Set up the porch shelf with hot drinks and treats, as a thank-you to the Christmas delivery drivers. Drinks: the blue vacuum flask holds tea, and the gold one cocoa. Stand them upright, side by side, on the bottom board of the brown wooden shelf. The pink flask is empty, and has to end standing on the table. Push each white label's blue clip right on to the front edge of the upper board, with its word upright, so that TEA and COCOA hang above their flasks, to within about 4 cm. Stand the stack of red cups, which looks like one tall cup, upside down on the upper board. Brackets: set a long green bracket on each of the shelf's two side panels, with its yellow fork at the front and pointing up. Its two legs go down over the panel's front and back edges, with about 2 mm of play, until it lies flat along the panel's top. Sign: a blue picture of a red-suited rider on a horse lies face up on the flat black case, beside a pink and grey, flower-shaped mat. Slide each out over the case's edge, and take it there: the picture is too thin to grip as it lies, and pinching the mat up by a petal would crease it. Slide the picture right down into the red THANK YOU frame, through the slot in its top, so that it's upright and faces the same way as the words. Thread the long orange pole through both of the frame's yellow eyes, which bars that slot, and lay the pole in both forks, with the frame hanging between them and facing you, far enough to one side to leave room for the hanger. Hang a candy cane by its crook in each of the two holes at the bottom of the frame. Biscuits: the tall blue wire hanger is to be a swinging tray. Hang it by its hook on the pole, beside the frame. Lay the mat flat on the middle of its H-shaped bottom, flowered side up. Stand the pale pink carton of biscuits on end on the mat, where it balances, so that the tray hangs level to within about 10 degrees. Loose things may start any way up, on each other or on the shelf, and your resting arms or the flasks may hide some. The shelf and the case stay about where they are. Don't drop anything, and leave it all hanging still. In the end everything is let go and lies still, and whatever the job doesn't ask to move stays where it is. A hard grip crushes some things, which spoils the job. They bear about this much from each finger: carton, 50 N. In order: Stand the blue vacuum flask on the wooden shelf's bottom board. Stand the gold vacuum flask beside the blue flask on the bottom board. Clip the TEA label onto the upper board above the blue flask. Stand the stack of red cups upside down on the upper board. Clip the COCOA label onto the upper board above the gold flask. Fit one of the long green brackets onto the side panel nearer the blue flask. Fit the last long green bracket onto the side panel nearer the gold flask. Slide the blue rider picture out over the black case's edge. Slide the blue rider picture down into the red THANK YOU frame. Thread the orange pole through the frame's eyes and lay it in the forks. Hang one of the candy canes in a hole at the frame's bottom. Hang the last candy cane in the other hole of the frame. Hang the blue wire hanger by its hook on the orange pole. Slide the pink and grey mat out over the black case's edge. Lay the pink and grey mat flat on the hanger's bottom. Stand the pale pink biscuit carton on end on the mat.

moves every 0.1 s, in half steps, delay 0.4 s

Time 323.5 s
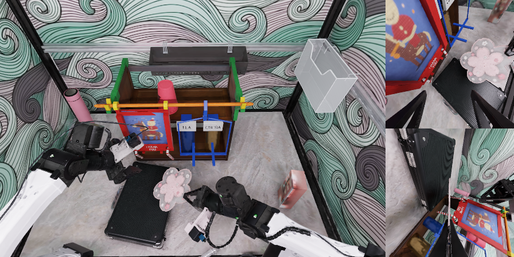C549 R493673329419543541452412499003 L451655350552572545549518415080

R495492509
R495490506
R495488503
R496488502
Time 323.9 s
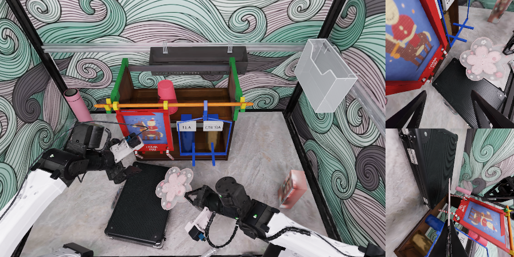C549 R494674330421545543451413500003 L451655350552572545549518415080

R497490500
R497494500
hold
hold
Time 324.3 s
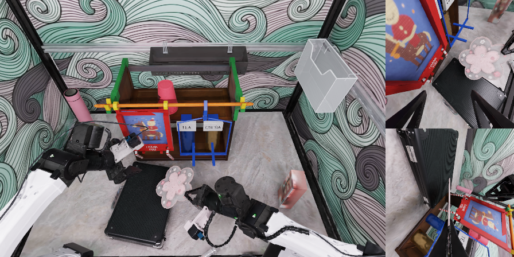C549 R493674331422544544451413501003 L451655350552572545549518415080

hold
R512492502511512496498
R523482506523524491498
R535464508539536488498
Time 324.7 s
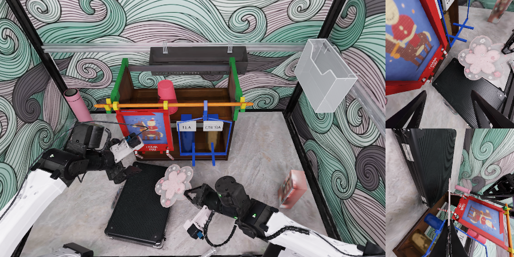C549 R493673331422543545452412500003 L451655350552572545549518415080

R550460516546546486498
R554464517546554486498
R557468516545560490498
R552486510537560497498
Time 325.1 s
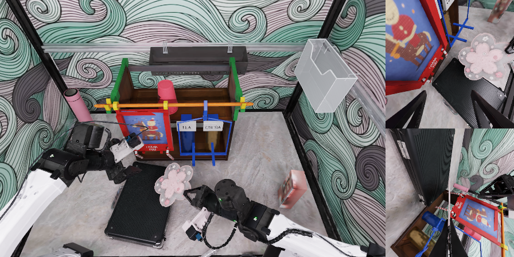C549 R493669330423539550452412495003 L451655350552572545549518415080

R549496507529558506498
R545518509518554510498
R541530511510552516498
R538538514504546517498
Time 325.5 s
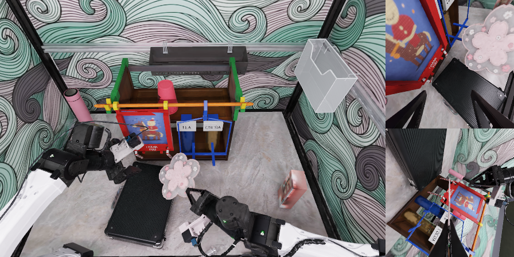C549 R496660328434526570450414485003 L451655350552572545549518415080

R537542515501542517498
R534534518502536520498
R533534517500532518498
R530532514500528518498
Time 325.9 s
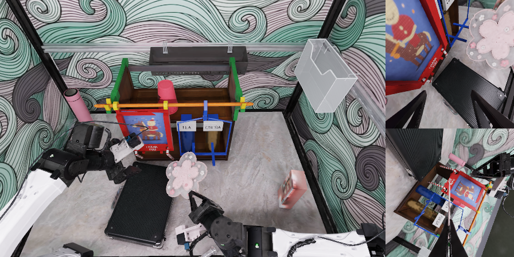C549 R498662326448517584451414487003 L451655350552572545549518415080

R528528513500526518498
R527526512501522517498
R525526511500520516498
R524522509501518514498
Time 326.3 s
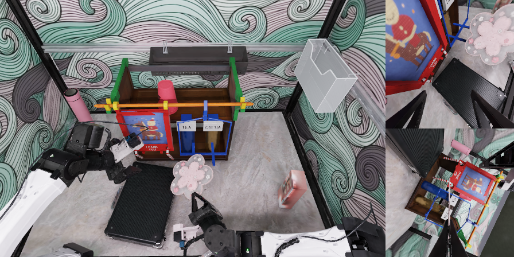C549 R501667328460513591457410494003 L451655350552572545549518415080

R522520508500518513498
R522522508501516511498
R522522508501514511498
R523522506499514510498
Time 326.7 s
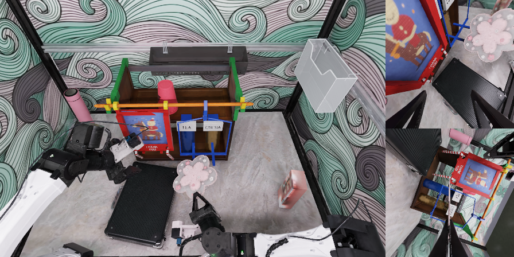C549 R502669330467510594465407497003 L451655350552572545549518415080

R523520506499514510498
R523520506499514510498
R522522508501512508498
R523524506502512507498
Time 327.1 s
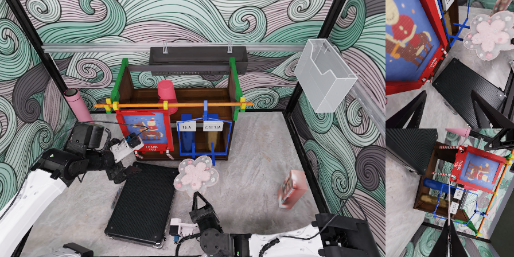C549 R502670330472507596472404499003 L451655350552572545549518415080

R523522506502512507498
R523520506501512508498
R523518506501512508498
R523518506501510508498
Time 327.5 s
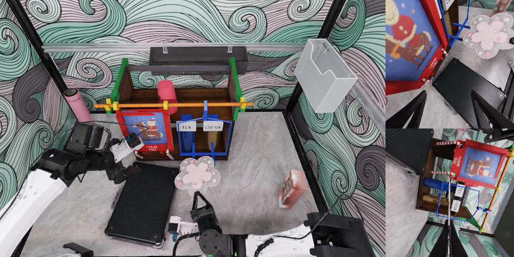C549 R503671331475505597479402500003 L451655350552572545549518415080

R523522506500510506498
R523522506500510506498
R523520506500510506498
R523520506500510506498
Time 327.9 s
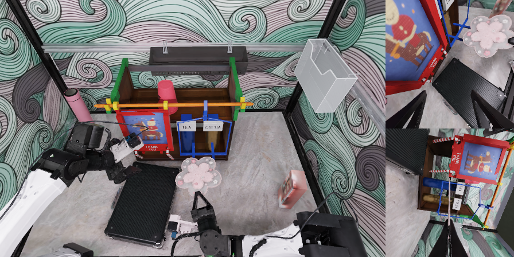C549 R503672331478503597485401500003 L451655350552572545549518415080

R523520506499510507498
R523520506500510506498
R525520508500510506498
R525520508500510506498
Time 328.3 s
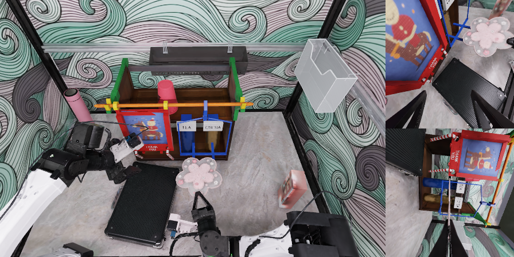C549 R503673332480502598490400500003 L451655350552572545549518415080

R525518508500510506498
R526518506500510506498
R526518506499510504498
R526518506499508502498
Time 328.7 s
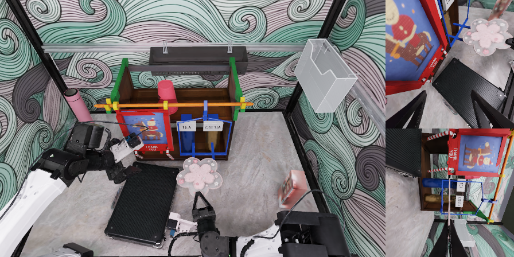C549 R504673332482500598496400500003 L451655351552572545549518415080

R523516506500508500498
R522518505500506497498
R522520505498506493498
R522518505499506492498
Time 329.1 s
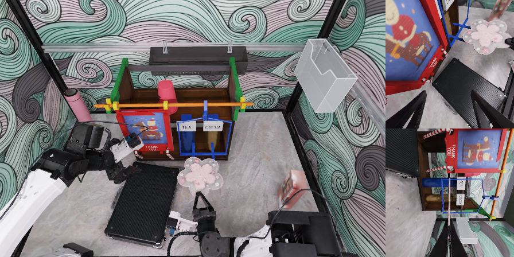C549 R504674332484499599502400499003 L451655351552572545549518415080

R517514504499504492498
R512508502500502494498
R504504501
hold
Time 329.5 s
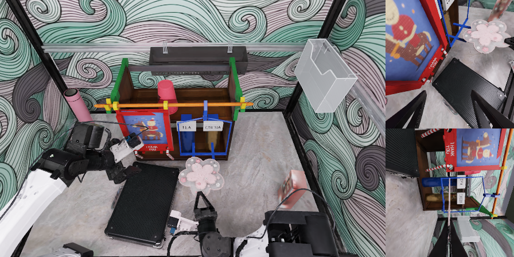C549 R505675333486499599504400500003 L451655351552572545549518415080

hold
hold
R495500506
R493498512500496500498
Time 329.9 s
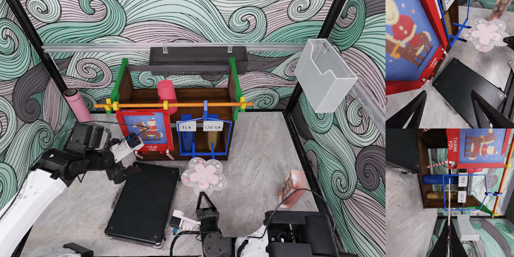C549 R507676333487499599502400500003 L451655351552572545549518415080

R482498527502490501498
R473496538502486501498
R472498549502486501498
R472496555502488501498
R472492558502490504498
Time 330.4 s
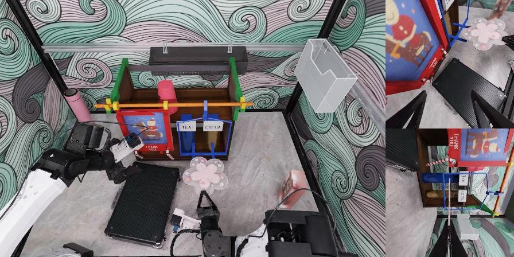C549 R508676335489500599502400500003 L451655351552572545549518415080

R474492556503490505498
R473492551503490505498
R474494546505490504498
R474490543503490505498
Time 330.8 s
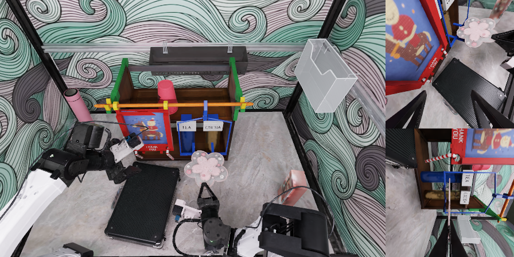C549 R509677343490501599499400501003 L451655351552572545549518415080

R474490543505490507498
R478490542505492507498
R481494539505492504498
R483492530505494504498
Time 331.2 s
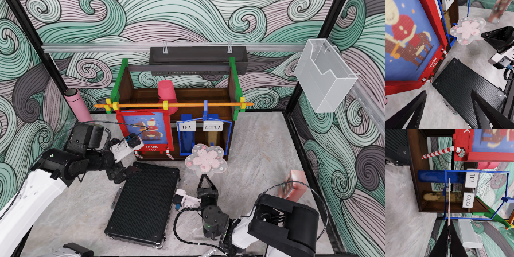C549 R509679352491502600498400501003 L451655351552572545549518415080

R484488523506494505498
R481488513505494507498
R481490507505494507498
R481494505505494507498
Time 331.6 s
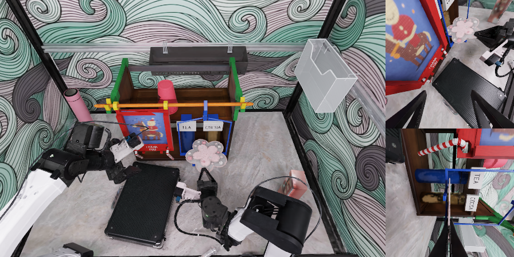C549 R509680359492502600498400502003 L451655351552572545549518415080

R481500505505494507498
R482500503505494507498
R482500503505494507498
R483500501505494504498
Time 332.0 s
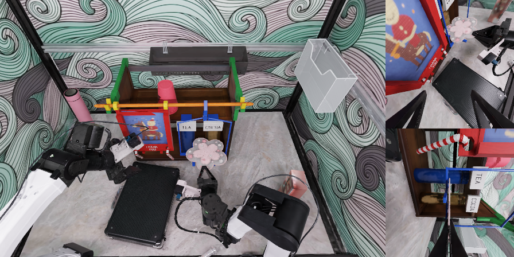C549 R510680360492502600498400502003 L451655351552572545549518415080

R483498501503494503498
R483498501503494503498
R485498503502494501498
R485496503502494501498
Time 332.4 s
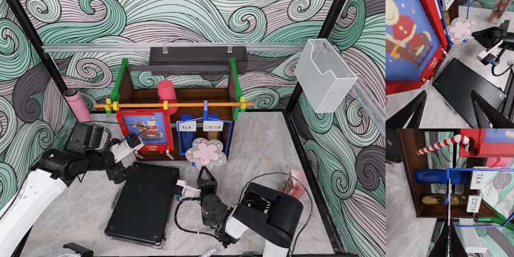C549 R509681361492501600500400501003 L451655351552572545549518415080

R485496503502494501498
R486498501
R489498501
R494496500
R496498499
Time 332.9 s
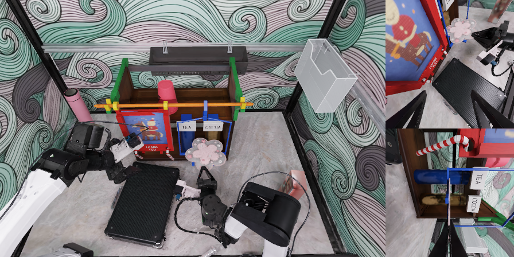C549 R509681361491500600500400500003 L451655351552572545549518415080

hold
hold
hold
hold
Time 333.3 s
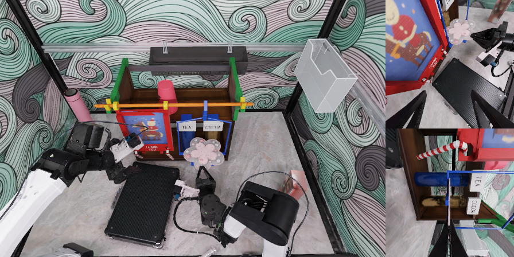C549 R507681361489500599501400500003 L451655351552572545549518415080

hold
hold
hold
hold
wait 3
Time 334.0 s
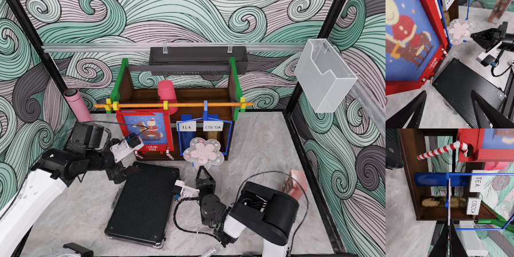C549 R507681361489500599500400500003 L451655351552572545549518415080

R502498501502500501538
R502500501500500500538
R500500500500500500525
hold
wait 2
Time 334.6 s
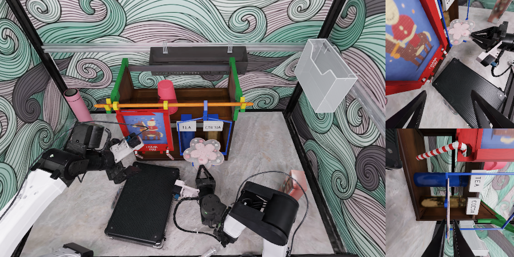C549 R507681361489499599501400499027 L451655351552572545549518415080

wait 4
R506500492498502499500
R510498485497506497500
R522502461496512499500
R534504437494516500500
R539526426486514504507
R539542426478512508507
R541540445474516522511
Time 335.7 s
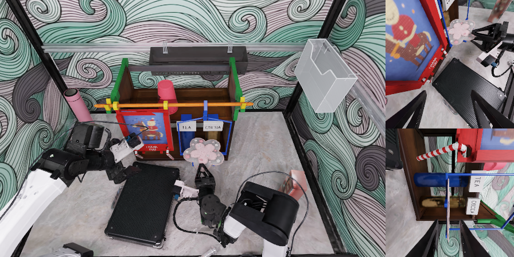C549 R507681360489500599501400500040 L451655351552572545549518415080

R548536462470520535507
R562528479470528548510
R568522484469532555507
R571514487471536562510
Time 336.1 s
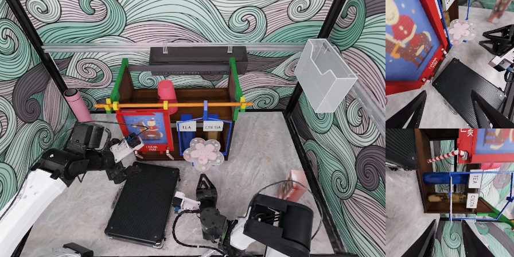C549 R508682349489505599504400506048 L451655351552572545549518415080

R578508488473540569507
R587508487474546572510
R594506488473550576507
R595504486473554579510
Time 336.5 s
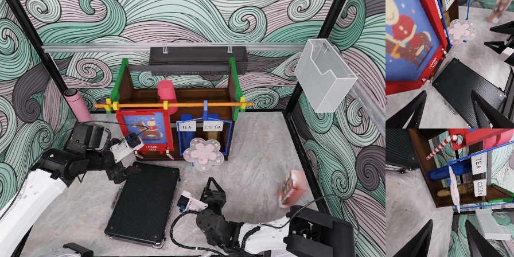C549 R514682345495517598531407518061 L451655351552572545549518415080

R595506483472556583507
R595506478470562585510
R594504475470568585507
R591498469470574582510
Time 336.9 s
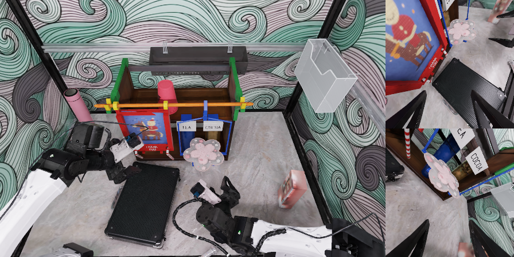C549 R523680344505529596568429518074 L451655351552572545549518415080

R592496465470578579507
R589496460469580574510
R587496458469584571507
R583494457467586564505
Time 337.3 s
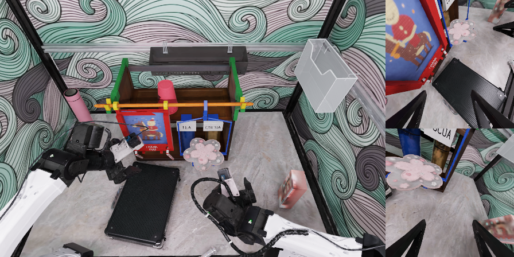C549 R535676344516545588595468500086 L451655351552572545549518415080

R577494458465586560500
R573494462463586553500
R571494465463586550500
R575496476462586549500
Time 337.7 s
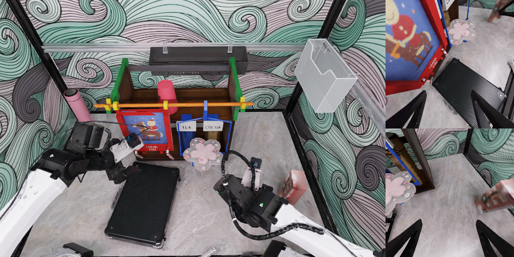C549 R547672342526564572593505462098 L451655351552572545549518415080

R577496483463584550500
R587506492463584550500
R592512499464584549500
R592526499464576543500
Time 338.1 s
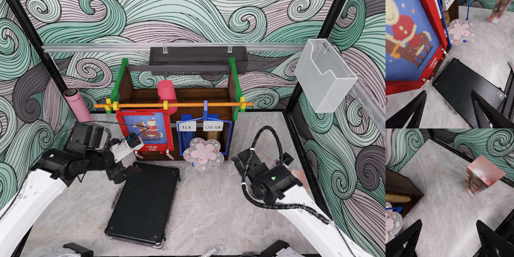C549 R559668341533581548561521424098 L451655351552572545549518415080

R588536498466566537500
R559536489472546527500
R537528484477530518500
R510512479484514510500
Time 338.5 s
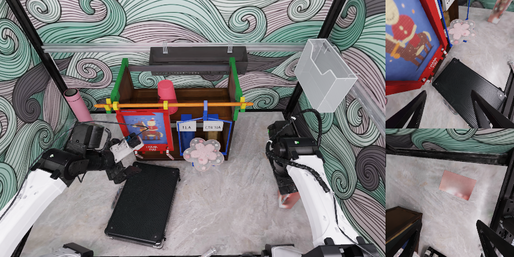C549 R577668345527594520511517402098 L451655351552572545549518415080

R500502479488506505500
R497498476490504502500
R497498476490502502500
R498500477490502502500
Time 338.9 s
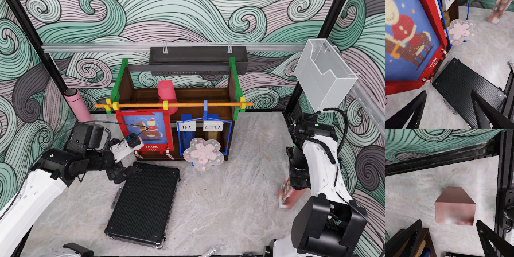C549 R588674348518598504485507401098 L451655351552572545549518415080

R498500477490502502500
R498498480492502501500
R499498486494502500500
R501498493
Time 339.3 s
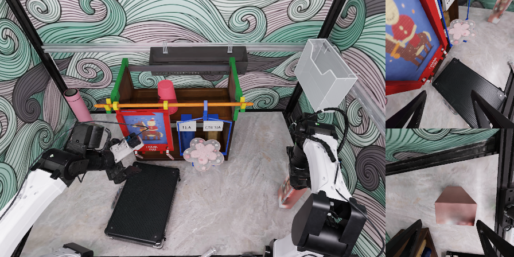C549 R588674348517599503484506402098 L451655351552572545549518415080

hold
hold
hold
hold
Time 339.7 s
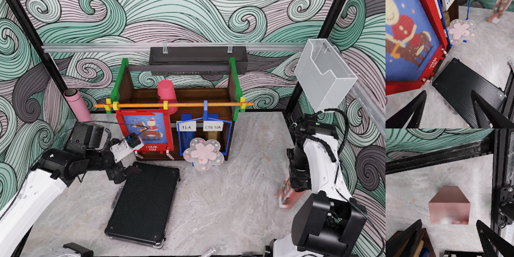C549 R588674346516599500483502401098 L451655351552572545549518415080

R505508504
R508514509503498497500
R514534514505498497500
R517552520507496495500
R518568510503496497500
R516570503500496497500
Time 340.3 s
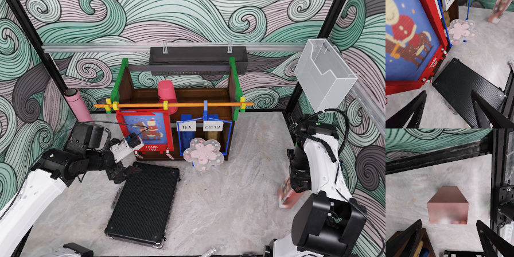C549 R588674345516599499483502402098 L451655351552572545549518415080

R513562497498496499500
R509554495496496499500
R507540498
R504530498
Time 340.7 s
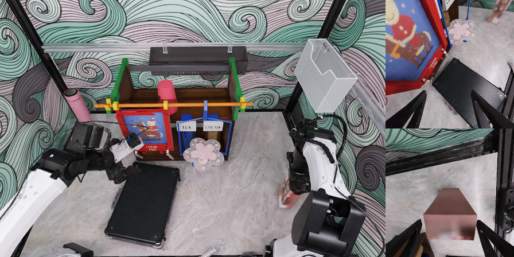C549 R590681346516599500481503402098 L451655351552572545549518415080

R504522498
R503516497
R503514497
R503514497
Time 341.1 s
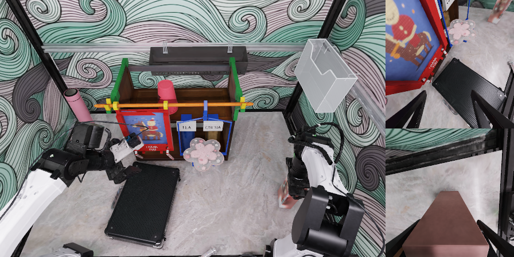C549 R591687345516599499481502402098 L451655351552572545549518415080

R501514496
R501514496
R501510496496496499495
R501506498498498499495
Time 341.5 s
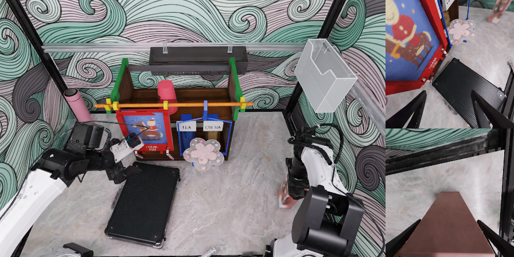C549 R591688345516599499481502402098 L451655351552572545549518415080

R503502500498498499492
R501502498498500499492
R501500498498500499492
R500500500500500500492
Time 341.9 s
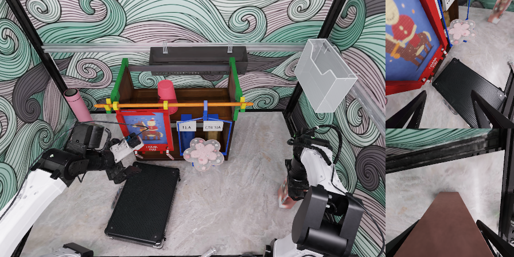C549 R591689345516599499483501402096 L451655351552572545549518415080

R500500500500500500492
R500500500500500500492
R500500500500500500492
R500500500500500500492
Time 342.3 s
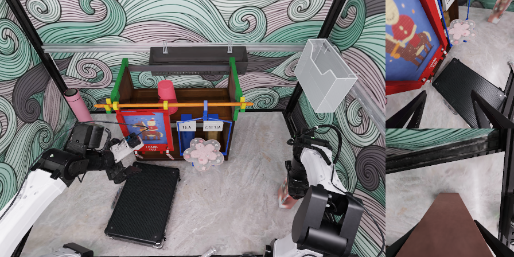C549 R591689345517599498483501401084 L451655351552572545549518415080

R498500499499500502492
R498500496499500502492
R498500496499500502495
R498500496499500502495
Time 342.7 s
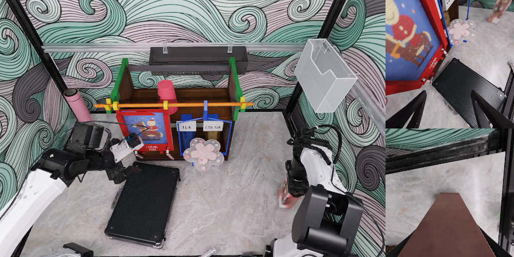C549 R591689345517599499483502401073 L451655351552572545549518415080

R498500496499500502506
hold
hold
hold
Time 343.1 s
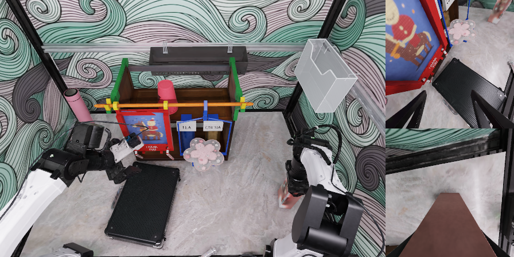C549 R591689345517599499483502401070 L451655351552572545549518415080

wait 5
R494492492496500502500 L506496502507498501500
R490484487493498505500 L513492506513496503500
R465456486498480522500 L528478516530490507507
R443428494506462539500 L541466526545484509507
R416392510533448551500 L553458521553484508507
R397364523556442558500 L557450522557482506500
R382356519569444555500 L563440519563480503506
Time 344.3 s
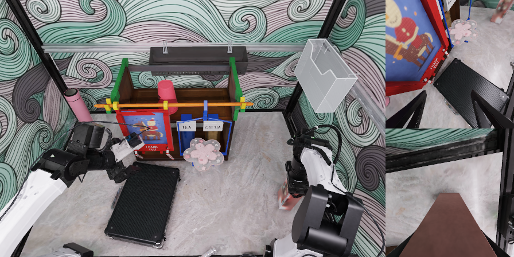C549 R591689343515599496484498401070 L452654351551572548549522416081

R377356516571446552500 L564430520570476501505
R383372514568454547500 L578424510575474498508
R392380516566458543500 L587420502578474495506
R403388523564464538500 L612430487574480496500
